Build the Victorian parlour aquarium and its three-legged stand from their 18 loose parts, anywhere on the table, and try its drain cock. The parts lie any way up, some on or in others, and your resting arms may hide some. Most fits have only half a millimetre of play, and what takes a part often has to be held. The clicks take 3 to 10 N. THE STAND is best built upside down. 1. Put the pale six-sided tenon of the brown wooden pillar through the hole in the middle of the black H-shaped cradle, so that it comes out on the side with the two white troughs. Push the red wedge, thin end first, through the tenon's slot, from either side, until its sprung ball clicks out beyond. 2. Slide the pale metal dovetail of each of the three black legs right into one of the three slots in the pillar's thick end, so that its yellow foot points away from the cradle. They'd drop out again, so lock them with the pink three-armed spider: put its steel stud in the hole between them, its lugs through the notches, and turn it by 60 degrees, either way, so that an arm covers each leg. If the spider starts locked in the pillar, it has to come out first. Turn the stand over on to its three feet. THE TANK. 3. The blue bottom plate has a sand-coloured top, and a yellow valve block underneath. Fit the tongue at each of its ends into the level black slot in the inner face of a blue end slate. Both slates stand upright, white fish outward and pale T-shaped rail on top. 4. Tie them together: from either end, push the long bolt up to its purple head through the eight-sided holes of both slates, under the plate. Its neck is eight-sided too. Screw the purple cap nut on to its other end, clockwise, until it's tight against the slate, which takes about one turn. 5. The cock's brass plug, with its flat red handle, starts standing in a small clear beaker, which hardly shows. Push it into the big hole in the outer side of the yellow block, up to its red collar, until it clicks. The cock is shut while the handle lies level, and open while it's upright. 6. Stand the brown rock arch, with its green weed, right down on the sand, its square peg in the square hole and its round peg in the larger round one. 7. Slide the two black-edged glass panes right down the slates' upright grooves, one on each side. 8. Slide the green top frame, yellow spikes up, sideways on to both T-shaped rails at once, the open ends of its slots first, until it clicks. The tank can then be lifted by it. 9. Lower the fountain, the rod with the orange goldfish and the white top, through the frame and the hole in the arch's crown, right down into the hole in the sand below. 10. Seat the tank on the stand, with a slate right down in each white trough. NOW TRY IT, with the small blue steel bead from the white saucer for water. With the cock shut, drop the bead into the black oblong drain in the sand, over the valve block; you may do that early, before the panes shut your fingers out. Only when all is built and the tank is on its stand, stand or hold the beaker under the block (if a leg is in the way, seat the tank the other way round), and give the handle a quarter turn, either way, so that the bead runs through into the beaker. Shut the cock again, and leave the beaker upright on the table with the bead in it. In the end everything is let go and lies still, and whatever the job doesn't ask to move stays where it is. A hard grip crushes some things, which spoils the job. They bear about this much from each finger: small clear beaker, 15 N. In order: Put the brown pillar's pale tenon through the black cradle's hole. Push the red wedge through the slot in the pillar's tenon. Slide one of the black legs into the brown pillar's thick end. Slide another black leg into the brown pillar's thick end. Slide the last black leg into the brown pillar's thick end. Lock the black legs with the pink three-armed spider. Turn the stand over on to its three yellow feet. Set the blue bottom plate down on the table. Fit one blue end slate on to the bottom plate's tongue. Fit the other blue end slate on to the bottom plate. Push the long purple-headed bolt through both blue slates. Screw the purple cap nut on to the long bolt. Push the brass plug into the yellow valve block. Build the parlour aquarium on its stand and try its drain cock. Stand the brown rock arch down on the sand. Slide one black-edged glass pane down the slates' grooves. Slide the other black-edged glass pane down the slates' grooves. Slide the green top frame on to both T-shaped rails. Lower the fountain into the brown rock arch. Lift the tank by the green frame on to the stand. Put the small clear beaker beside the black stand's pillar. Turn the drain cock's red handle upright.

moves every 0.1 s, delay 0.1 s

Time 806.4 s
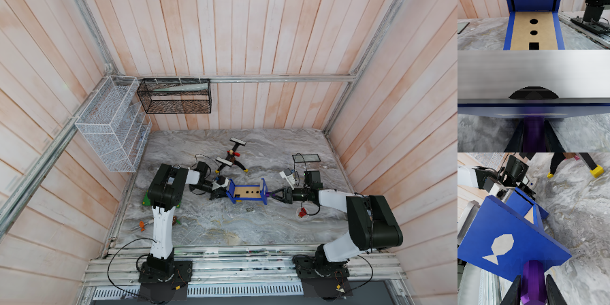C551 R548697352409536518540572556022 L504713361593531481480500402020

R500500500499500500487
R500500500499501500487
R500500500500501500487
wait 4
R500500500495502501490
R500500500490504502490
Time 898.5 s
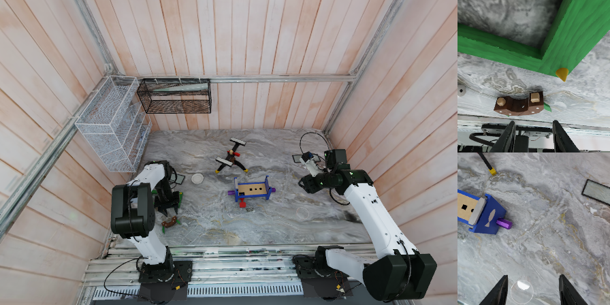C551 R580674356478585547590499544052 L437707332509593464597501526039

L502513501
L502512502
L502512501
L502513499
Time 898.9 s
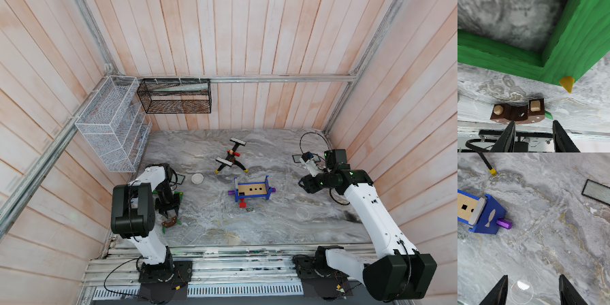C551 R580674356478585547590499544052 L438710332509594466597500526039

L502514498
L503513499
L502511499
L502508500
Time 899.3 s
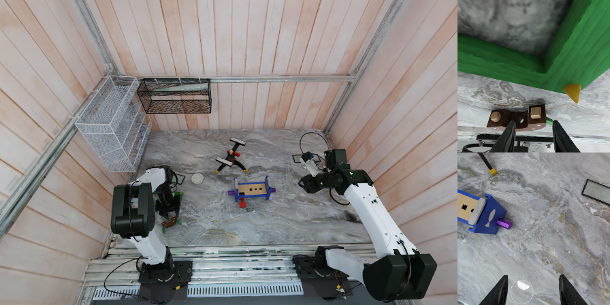C551 R580674356478585547590499544052 L438712332509594466597500526039

L502507500
L502507500
L502506500
L502506499
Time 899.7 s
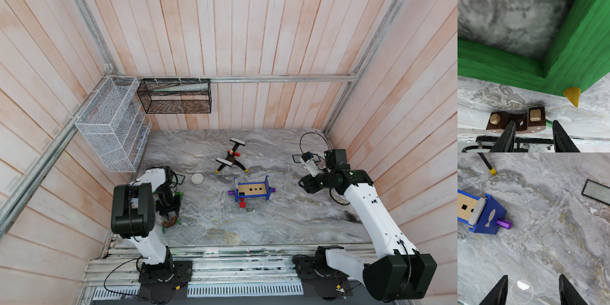C551 R580674356478585547590499544052 L438712332509594467597500526039

L502506499
L502506499
L502506499
L502506499
L502506499
L502506499
L501504499
L501503499
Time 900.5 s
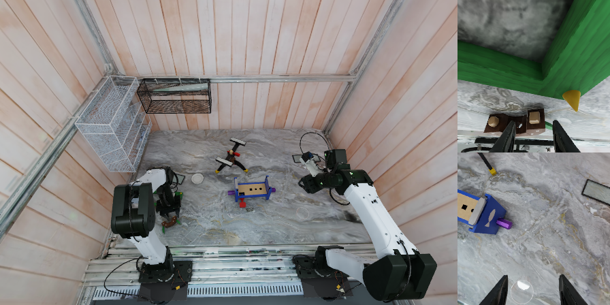C551 R580674356478585547590499544052 L438713332509594467597500526039

L500503499
L500503499
L500503499
L500502499
L500502499
L500502499
L500502499
L500502499
L500502499
hold
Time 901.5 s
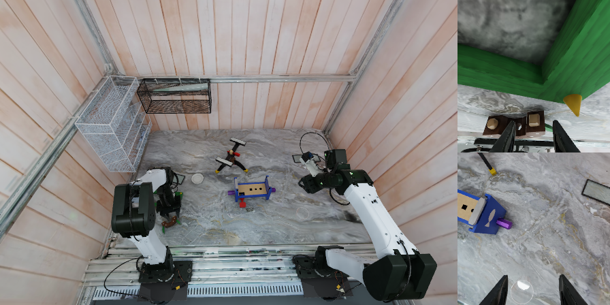C551 R580674356478585547590499544052 L438714332509594466597500526039

hold
hold
L500500500501500500469
L500500500501500500469
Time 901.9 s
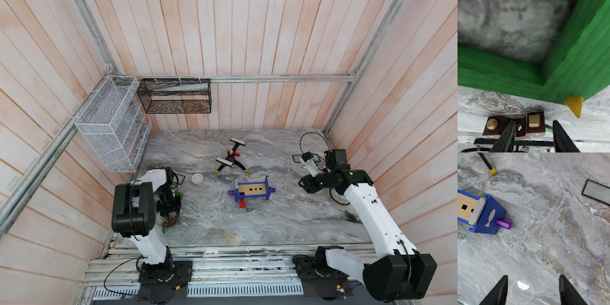C551 R580674356478585547590499544052 L438714332509594466597500526031

L500500500501500500485
L500500500501500500489
L500500500501500500489
L500500500500500500489
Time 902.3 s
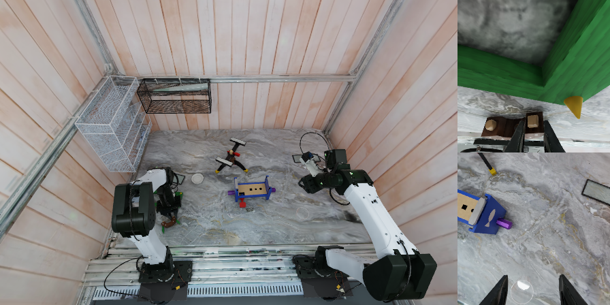C551 R580674356478585547590499544052 L438714332509594466597500526020

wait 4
R485497498507501499500 L500492499
R471495496514501499500 L500483500
R472494496514501499500 L500482500
R473491499518505501500 L501471501
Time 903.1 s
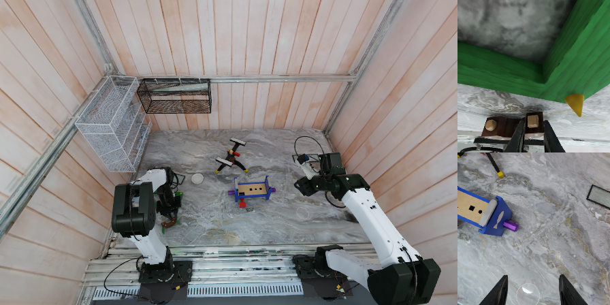C551 R574674353476583551588496548052 L438713331509593466597500526020

R473489505521508503500 L502462502503500500490
R479494505517507503500 L502466501
R480490507518508506500 L511465503505497499490
R481486511520511509500 L520465505507495497490
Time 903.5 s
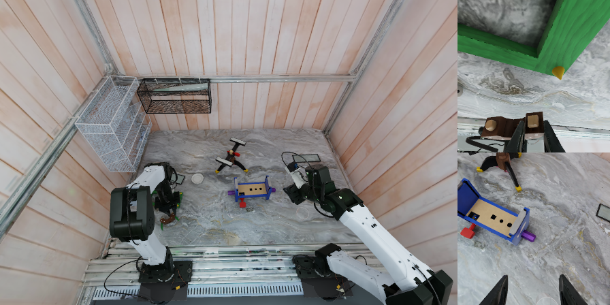C551 R563673350474573564588491547052 L439705333509595469596500527020

R479488507518508508500 L521467506508495496490
R479486506518508511500 L527467511511494494490
R481482509519509513500 L531470513513492492490
R481484508518508513500 L533473515513492492490
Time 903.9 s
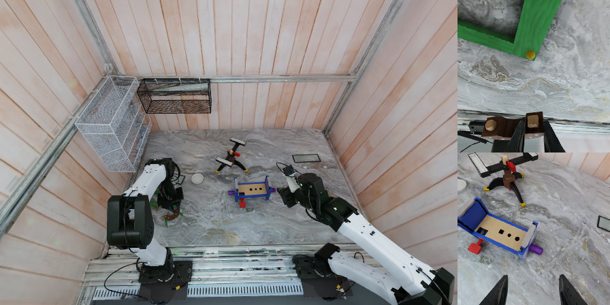C551 R556673349470563572589490545052 L445698335513596476595494530020

R479483507517507515495 L536472518514491490490
R479480507517508517495 L537470523516491488490
R480480507516507518500 L536470525516491488490
R480479506516507519500 L538469526517492486490
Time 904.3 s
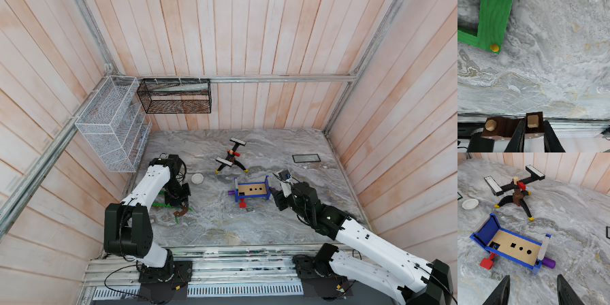C551 R546672348464549579590495544047 L456692338523597489592482535020

R480478506515507521500 L540468527517493485490
R480479505514506520500 L539468527517493484490
R480481504513506521500 L540465528516494483490
R481481504512505522500 L541463530517495481490
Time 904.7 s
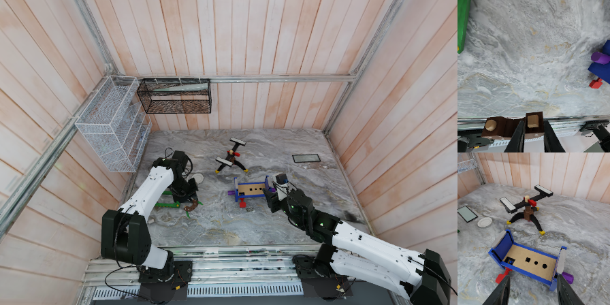C551 R539670347458535584590504543047 L467687342534594499587469538020

R482481503511505522500 L541462530516496481490
R483479503510505523500 L543461529516497480490
R482478502510504524500 L544458530516498479490
R484479501509503524500 L543457529516499479490
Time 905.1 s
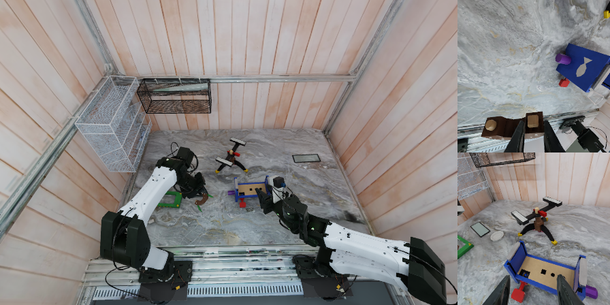C551 R532670347454523586589516544047 L478681348547588508580454539020

R484479501508503525500 L544455530516500478490
R484478500507503526500 L545454530515501477490
R485478499506502525500 L544455529514502477490
R486479500506502525500 L545455530513503476490
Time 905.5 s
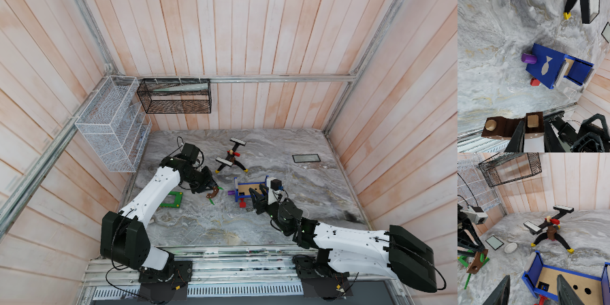C551 R525669346450512586584529546047 L489674353561578515570439536020

R487480501505502525500 L545457529512504476490
R488481502504501523500 L543457527512505477490
R493482501503502519500 L534460522512505482490
R497481504503502515500 L530460520512505483490
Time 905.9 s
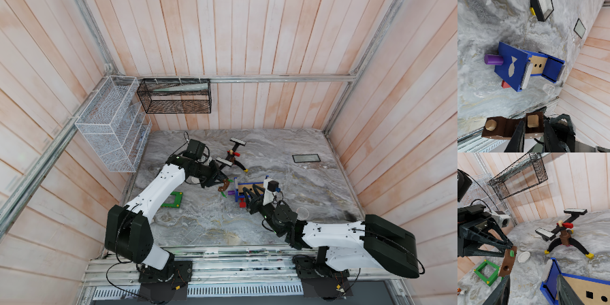C551 R520668346448504585579539547047 L498670357571569515562429534020

R497482505503502512500 L527461519511505484490
R497485507503502509500 L526463518511505485490
R496486507503502508500 L523466516510505486490
R497485508503502508500 L521467514511505488490
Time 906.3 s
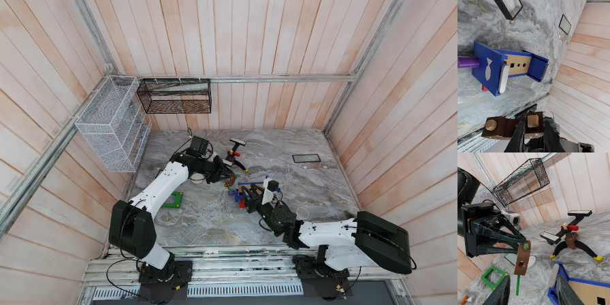C551 R518667347448499585576544547047 L504667361578561514555422531020

R498486508502502507500 L518467513511505489490
R499486508502502507500 L518467513511504489490
R498487507502501506500 L517468512511504489490
R498489507502501505500 L517469511510504489490
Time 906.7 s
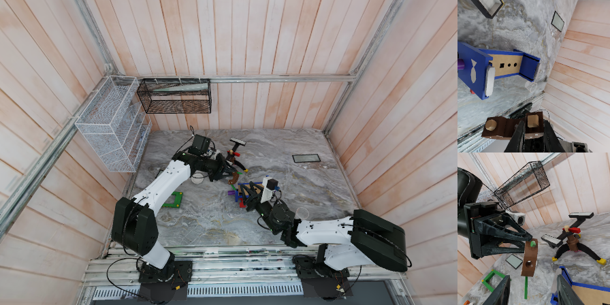C551 R518665348448498586576546547047 L507665362581557514552420530020

R498490506502501505500 L515470511510504490490
R499489505502501505500 L513471511510504491490
R500489504502502505500 L510472509511503492490
R500489504502502505500 L509473508511503493490
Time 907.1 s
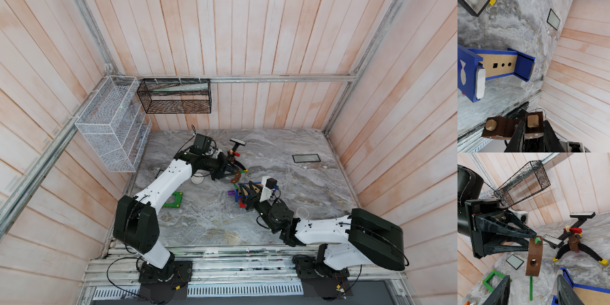C551 R517666349448498585575546547047 L509664363583555513550418530020

R501489504502502505500 L508474508511503493490
R501490504502502505500 L508474507510503493490
R501490504502502505500 L508474507510503493490
R501490504502502505500 L508474507510503493490
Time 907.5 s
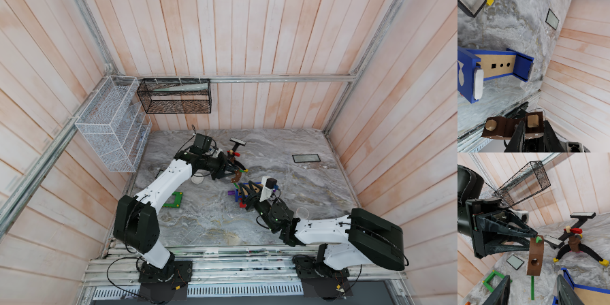C551 R517665349448498585575546547047 L509664363583555513549418530020

R501490504502502505500 L508475507510503494490
R501490504502502505500 L507475508510503494490
R502491503502502504500 L507477507510503494490
R502492503502502503500 L506481506509502495490
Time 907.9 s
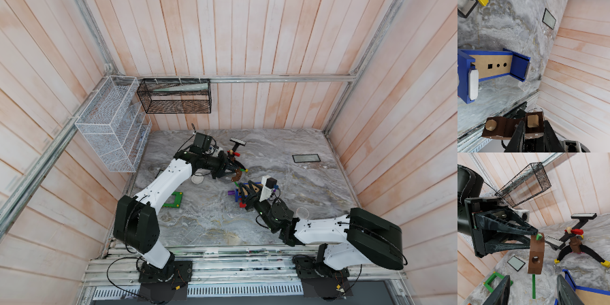C551 R517665349448497585575547547047 L509662364584553513548417528020

R502493503501502503500 L505483505508502496490
R502493503501502503500 L505484505508502496490
R502493503501502503500 L505484505507502496490
R502493503501501502500 L505484505507502496490
R502493503501501502500 L505484505507502496490
R502493503501502502500 L505484505508502496490
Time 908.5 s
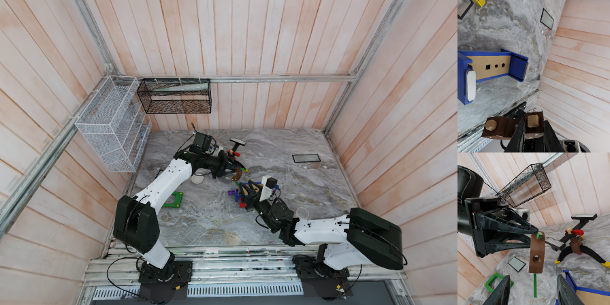C551 R517665349448496585574547547047 L510661364584552514548416527020

R501493502501501502500 L505484505507502496490
R501494502 L504485504507502496490
R501494502 L504486504506502497490
R501494502 L503488504506501497490
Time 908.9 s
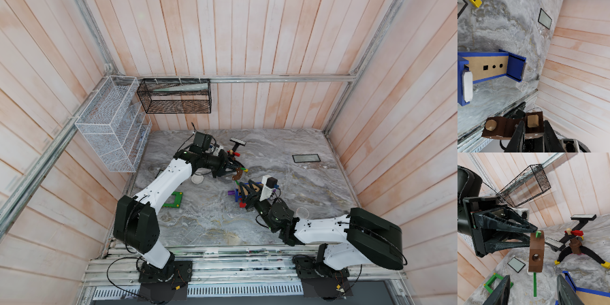C551 R517664350448496586574547547047 L510660364585551514547415526020

R501494502 L503488504506501497490
R501494502 L503489503506501498490
R501494502 L503490503505501498490
R501495501 L502489503505501498490
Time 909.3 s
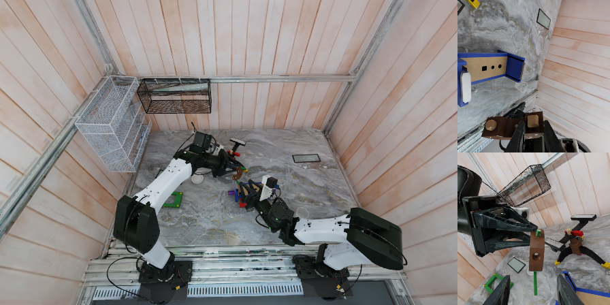C551 R517664350449496586574548547047 L510660364585551514547415525020

R501496501 L502490503505501498490
R501497500 L502490503505501498490
R501497500 L502490503505501498490
R501497500 L502490503505501498490
R501497500 L502490503505501498490
R501497500 L502490503505501498490
R501497500 L502491502505501498490
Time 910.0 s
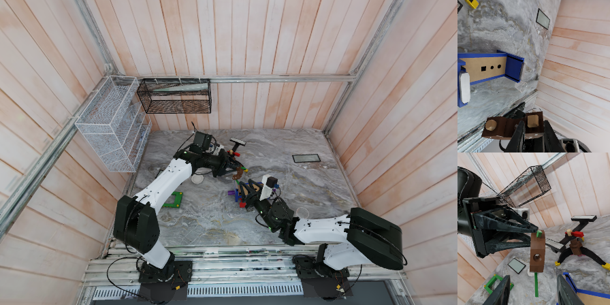C551 R517664350449496586574548547047 L510659365585550515546415524020

R501497500 L501493501503501499490
R501497500 L500496500
R501497500 L500496500
R501497500
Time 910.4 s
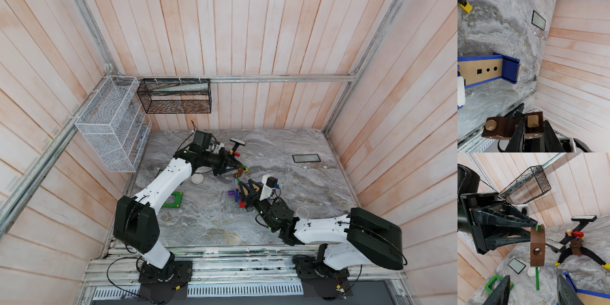C551 R517664350449495586574548547047 L511657365586549516545413521020

R501497500
R501497500
R501497500 L499501498
R501497500 L499501498
R501497500 L499501498
R501498500 L499501498
R500498500 L499501498
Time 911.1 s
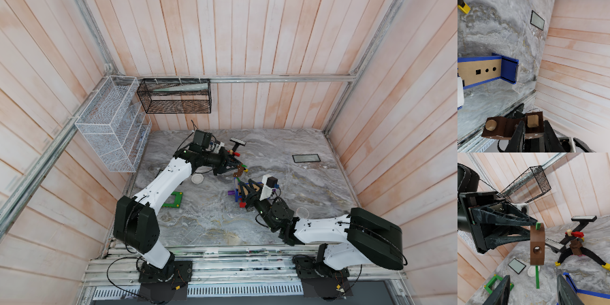C551 R517663350449495586574548547047 L511657365586549516545413521020

L499501498
L499501499
L499501499
hold
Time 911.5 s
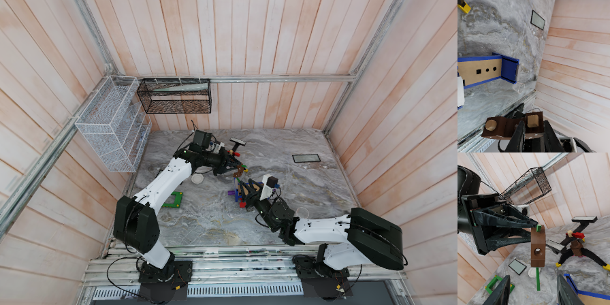C551 R517663350449495586574548547047 L511657365586549515545413521020

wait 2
R498500508501500502500
R496500515
R495502516501500502500
R492505513
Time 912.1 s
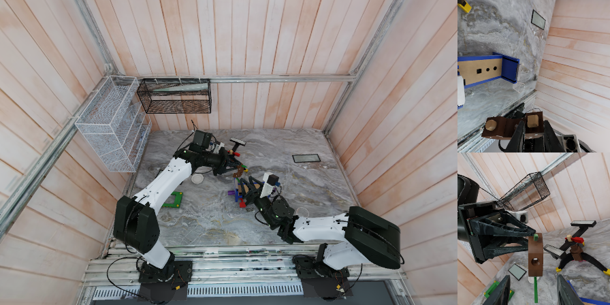C551 R517661354451492587574550546047 L511657365586549515546414521020

R490506510
R490505510
R492506507
R492507505499498499500
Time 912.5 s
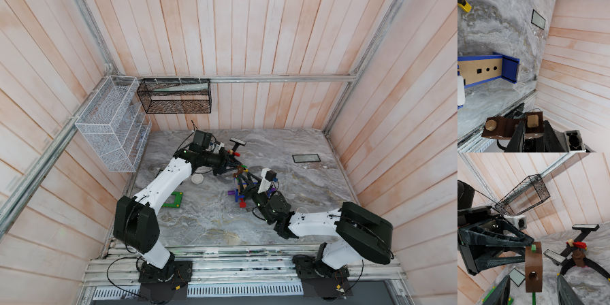C551 R515661357451490587573550547047 L511657365586549515546414521020

R492508505
R492508507
R492508508
R493508506
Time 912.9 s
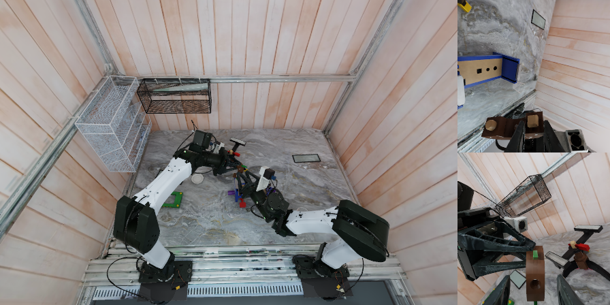C551 R514660359451490587572551547047 L511657365586549515546414521020

R494509504499498498500
R496510502498498498500
R496511501498499498500
R496510500498499498500
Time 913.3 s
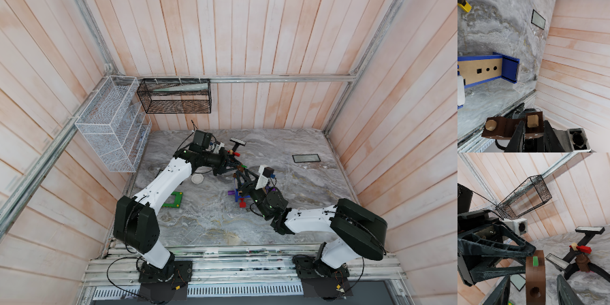C551 R514660360451490586572551547047 L511657365586549515546414521020

R496510500499499497500
R496510500499499497500
R496510500499499497500
R496510500499499497500
R496510500499499497500
R497509500499499498500
